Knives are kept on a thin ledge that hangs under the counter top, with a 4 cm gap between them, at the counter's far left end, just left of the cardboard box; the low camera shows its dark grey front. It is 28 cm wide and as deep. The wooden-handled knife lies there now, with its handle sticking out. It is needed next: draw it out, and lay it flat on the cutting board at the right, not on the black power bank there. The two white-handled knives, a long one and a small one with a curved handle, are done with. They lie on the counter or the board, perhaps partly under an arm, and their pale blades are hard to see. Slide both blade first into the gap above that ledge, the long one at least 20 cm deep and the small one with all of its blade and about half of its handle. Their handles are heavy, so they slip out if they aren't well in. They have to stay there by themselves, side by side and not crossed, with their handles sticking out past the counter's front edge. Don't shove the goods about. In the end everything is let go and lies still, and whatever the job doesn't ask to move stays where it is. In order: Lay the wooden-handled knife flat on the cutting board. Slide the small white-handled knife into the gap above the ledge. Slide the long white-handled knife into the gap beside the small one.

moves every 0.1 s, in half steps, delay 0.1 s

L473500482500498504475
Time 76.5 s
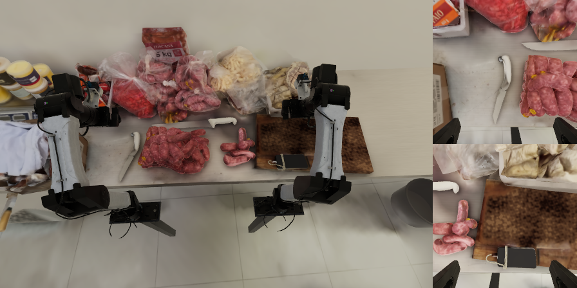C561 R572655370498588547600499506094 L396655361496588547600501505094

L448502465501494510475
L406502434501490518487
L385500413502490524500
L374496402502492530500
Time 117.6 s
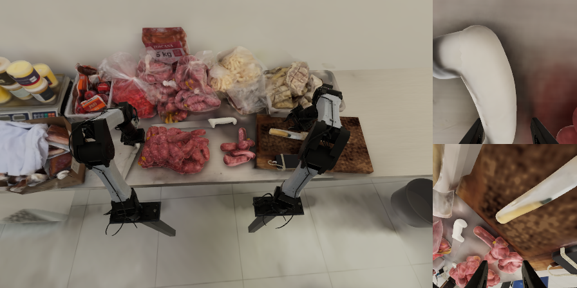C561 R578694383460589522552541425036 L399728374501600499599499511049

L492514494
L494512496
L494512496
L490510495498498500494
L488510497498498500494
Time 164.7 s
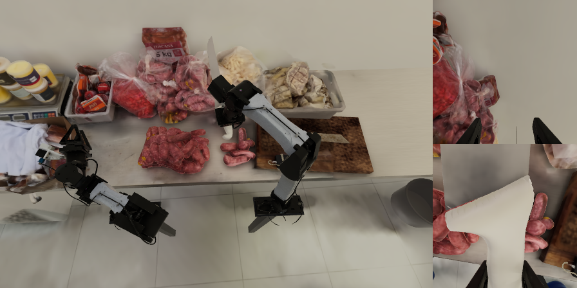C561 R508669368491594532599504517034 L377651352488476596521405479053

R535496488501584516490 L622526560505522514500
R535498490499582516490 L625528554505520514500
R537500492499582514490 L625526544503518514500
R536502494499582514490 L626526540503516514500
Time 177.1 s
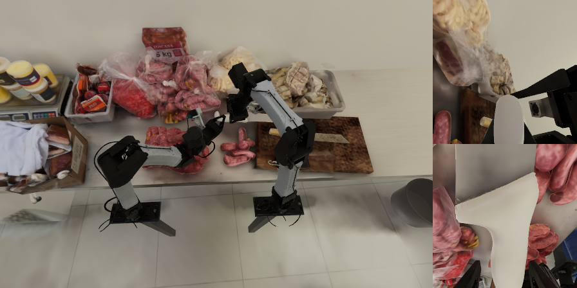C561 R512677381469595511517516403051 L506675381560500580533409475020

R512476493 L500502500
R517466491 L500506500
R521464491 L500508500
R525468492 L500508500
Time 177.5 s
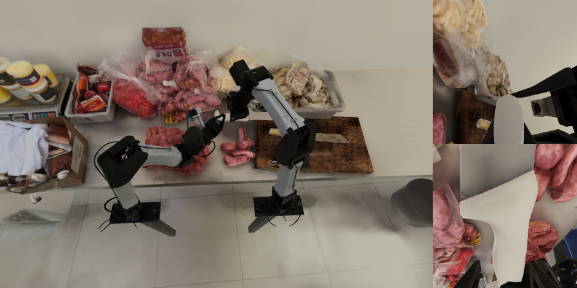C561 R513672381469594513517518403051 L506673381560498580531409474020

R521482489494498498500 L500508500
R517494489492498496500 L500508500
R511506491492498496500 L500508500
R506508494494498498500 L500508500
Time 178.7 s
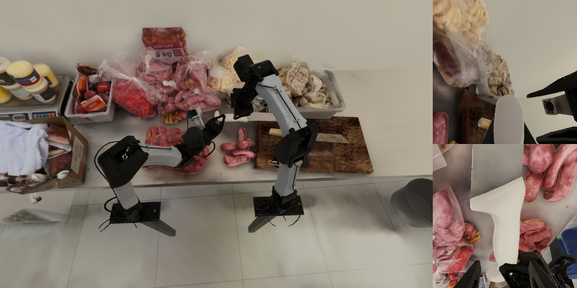C561 R516668380470595510517516403051 L506674381560498580532409474019

hold
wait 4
R506484496 L478492499498500498490
R514468493 L456488499496500496490
R536458474508500501500 L412472494495500490490
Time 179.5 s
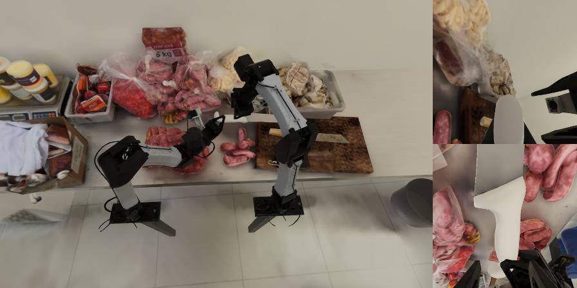C561 R516667380470595511517517403051 L505676381560501580534409476019

R557462454512500501500 L380444492495500480490
R573470430518500499500 L359416483496500472490
R577462425528498502500 L357402477496500466490
R570462434534498502500 L360408469496500466490
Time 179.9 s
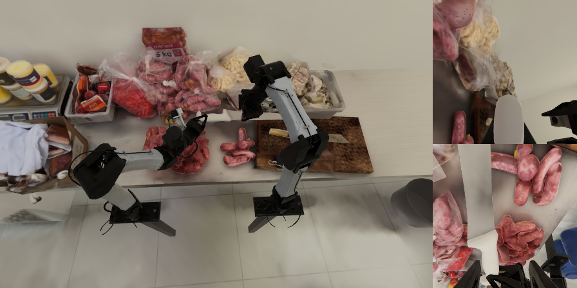C561 R525664372470595513516518403051 L484671380556500583529406481019

R563470450532498502500 L362424469494500468490
R546484471526498500500 L361444473490496471490
R535492484522496499500 L361456477488492475490
R518496497516496499500 L361466477487486477490
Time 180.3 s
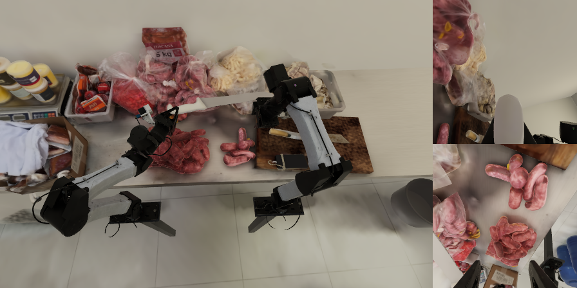C561 R535659362468592524516530406051 L457655377549489587513403480019

R510496503512498499500 L361472477487482477490
R502496506510498501500 L359480475487476477490
R500496504510498501500 L357484475487472477490
R500496504508500501500 L358486471487468477490
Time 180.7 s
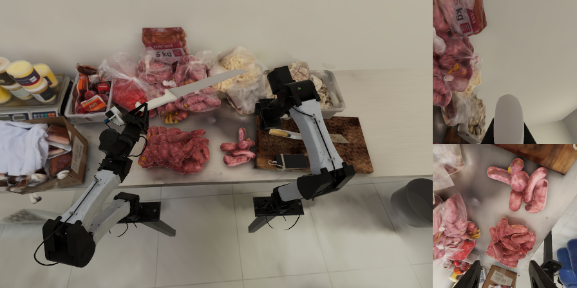C561 R536659362468591526517532407051 L430647373531484594505402481019

R502496502508500501500 L358488467487464477490
R502494502508500501500 L358484461490462475490
R502496500 L359476455494460476490
L359466445497458478490
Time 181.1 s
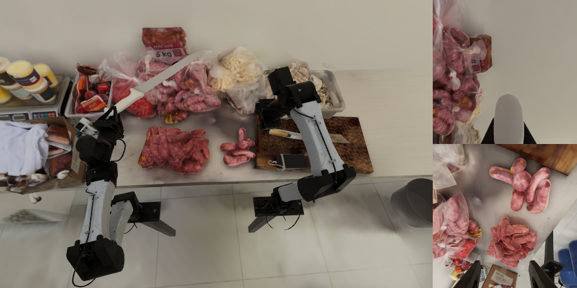C561 R536659362468590528517535408051 L402646368503486599498401486019

L362458437501458478490
L368458428503458480490
L373460422505458480490
L379464414505460482490
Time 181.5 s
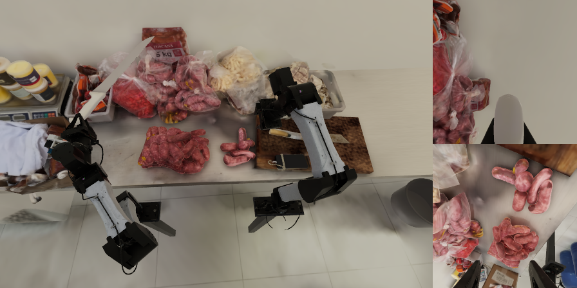C561 R536658362468590530517537408051 L375643356470488595493401485019

L381472412505460482490
L382480408505462482490
L384486404505464482490
L390486397505466486490
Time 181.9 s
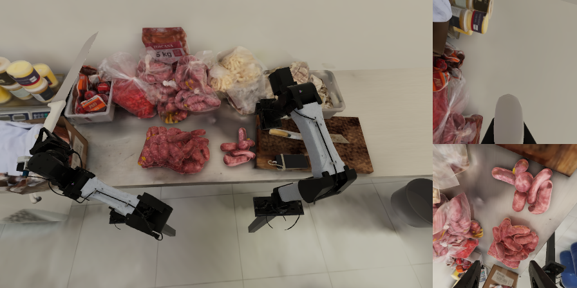C561 R536659362468590530517536408051 L352642339443492582488403481019

L397480391507466490490
L403478388506468496490
L407478386506470498490
L409486380504472500490
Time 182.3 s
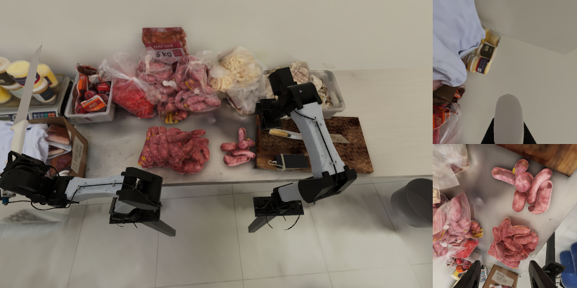C561 R536659362468590530517536408051 L332647319424499565481405476019

L414486376504474502490
L420492375502478504490
L422498373502480504490
L426506371500482506490
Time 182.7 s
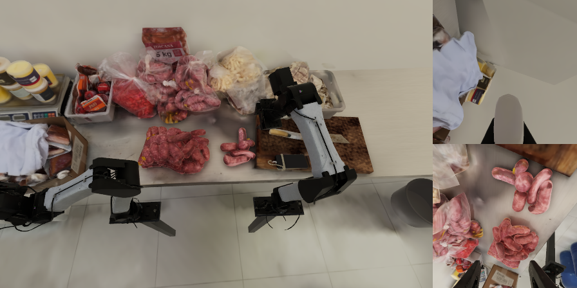C561 R536659362468590530517536408051 L316652297413503550480407470019

L428512371500484506490
L434520372497486508490
L436526370497488508490
L442536370495490510490
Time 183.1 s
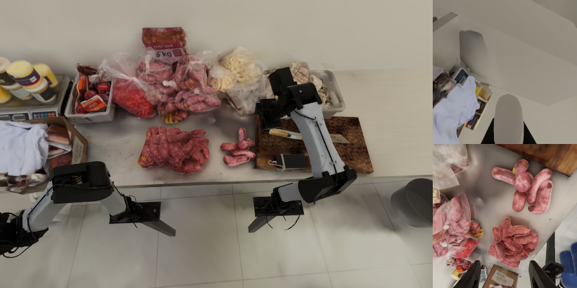C561 R536659362468590530517536408051 L305661273408505538481408465019

L444544370495492510490
L452556375493496512490
L456564379491498511490
L465574386489502513490
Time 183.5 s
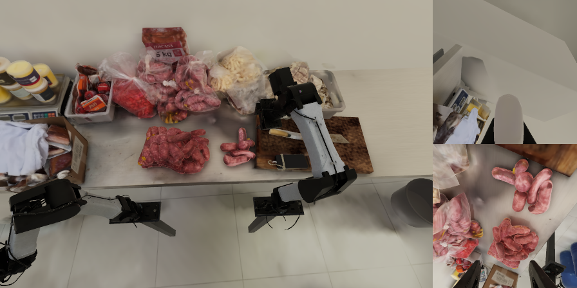C561 R536659362468590530517536408051 L296675251405505530484409463019

L471582390487504513490
L478590396483506515490
L484596403481508515490
L492598409479508517490
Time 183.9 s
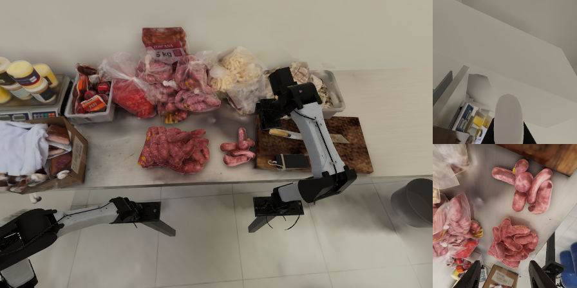C561 R536659362468590530517536408051 L291692232404503528487407465019

L498600412479508517490
L501600416479508517490
L505600418477508517490
L507600422479508515490
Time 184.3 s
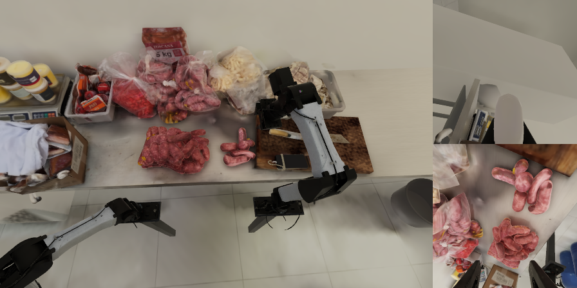C561 R536659362468590530517536408051 L290711216404498530494404473019

L511602425479508515490
L501602450480508507490
L494604476480508501490
L482588503482508495490
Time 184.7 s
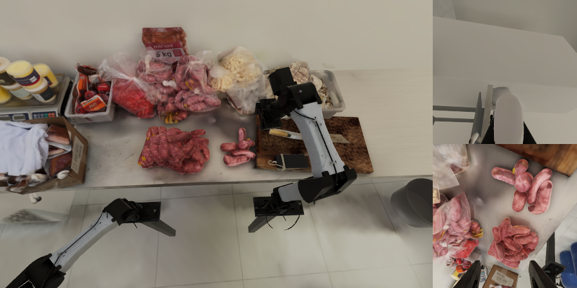C561 R536659362468590530517536408051 L292727205406494533501401486019

L475576514482508493490
L475564520489506489490
L477558521495506490490
L485548515501504490490
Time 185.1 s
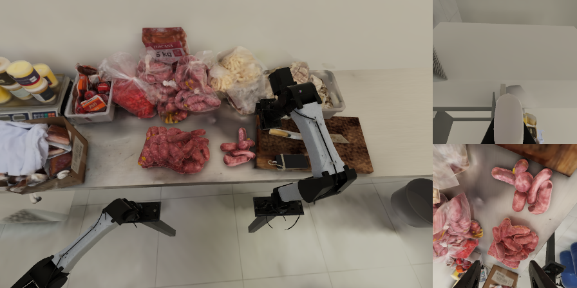C561 R536659362468590530517536408051 L289734206407498536501400497019

L492538505503502492490
L496534502504500492490
L496530500506498492490
L496528500508498493490
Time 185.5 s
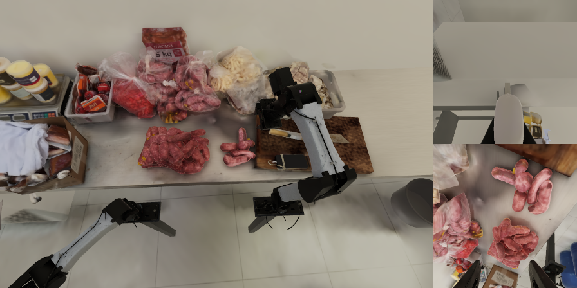C561 R536659362468590530517536408051 L288736207407500537500400500019

L498528502508500493490
L498526502508500493490
L498520502506500494490
L498510502
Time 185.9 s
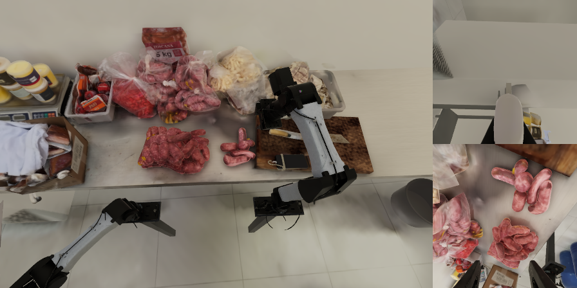C561 R536659362468590530517536408051 L288739207407502537497400497019

hold
L498494502
L498494500
L500496500
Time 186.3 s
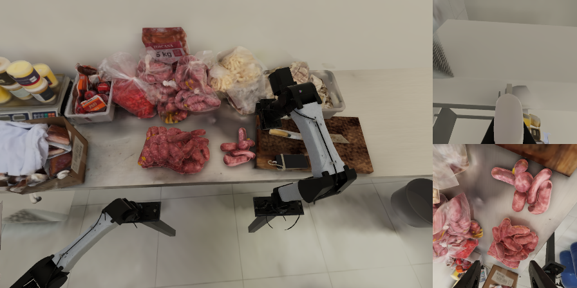C561 R536659362468590530517536408051 L288740207407502537496400496019

L500496500
L500496500
L500496500
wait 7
L498502502496502500490
L494506506496504500490
L487510521494506498490
L482512539496508498490
L478514557498508496490
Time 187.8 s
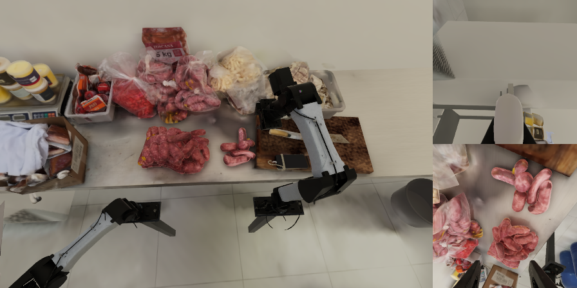C561 R536659362468590530517536408051 L287740208407503538497400500019

L480510567500506496490
L481506573
L477488571500502500490
L465472576498502506490
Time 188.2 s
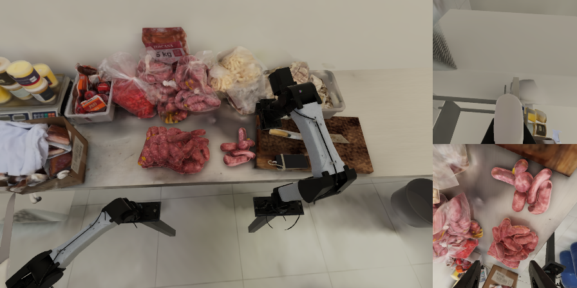C561 R536659362468590530517536408051 L284747220409506542492400496019

L455460583496502508490
L450458591495502510490
L448462597497502508490
L450468597499502508490
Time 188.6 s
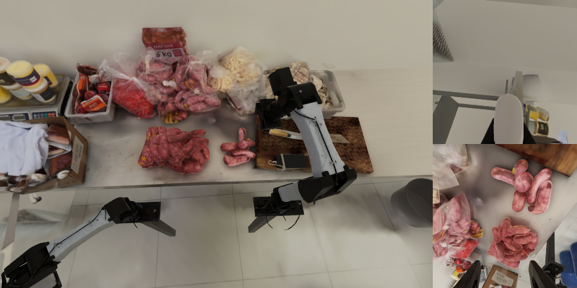C561 R536659362468590530517536408051 L278749237411506545491401495019

L452472593502500506490
L452474591502500506490
L454480591504498506490
L456486589506498504490
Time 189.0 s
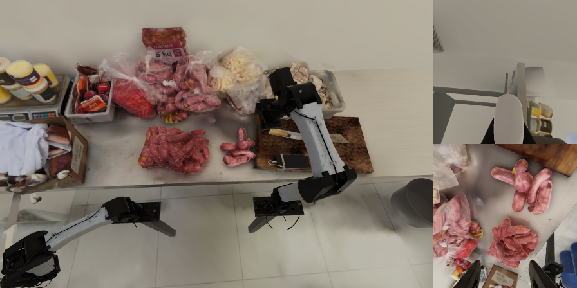C561 R536659362468590530517536408051 L270748255413504549492400495019

L458496590506498502490
L467506578508496503490
L472514568508494503490
L479520551506492502490
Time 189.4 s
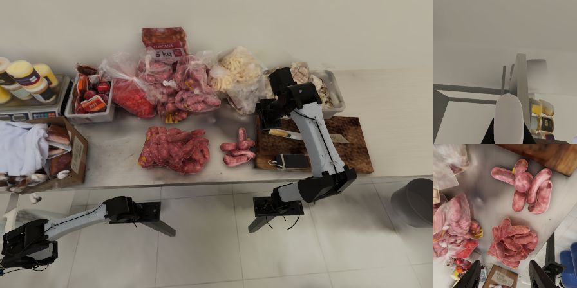C561 R536659362468590530517536408051 L263747272415502553494400494019

L484520537506492500490
L489512521506492502490
L489504511504492504490
L496504502502494502490
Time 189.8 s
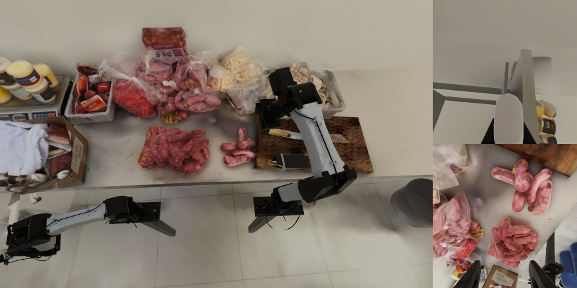C561 R536659362468590530517536408051 L261750280415501552493401491019

L498504496502494502490
L500504494
L500504494
L500502496
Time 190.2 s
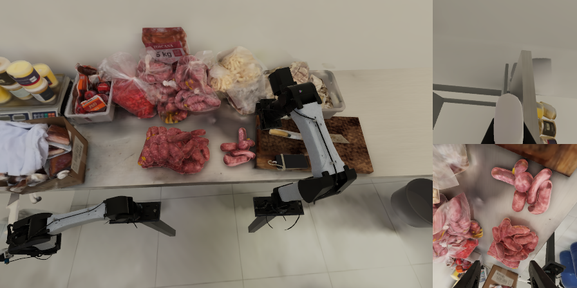C561 R536659362468590530517536408051 L260750280414501551493401491019

L502502496
hold
hold
hold
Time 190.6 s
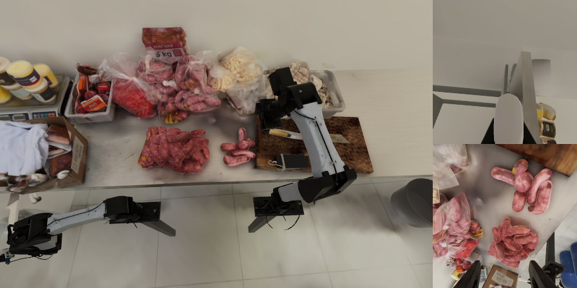C561 R536659362468590530517536408051 L260750280413500550494401490019

hold
hold
hold
L500504500500500500540
L500508500500500500540
